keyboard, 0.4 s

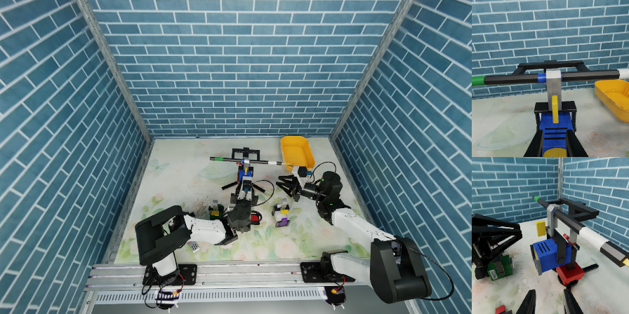R 185 667 423, -90 11 43, 43 0 90, 27. L 42 665 421, 8 -3 100, 100 5 -8, 23. Camera 877, 1 77 64, 100 -1 0

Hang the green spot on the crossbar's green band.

-
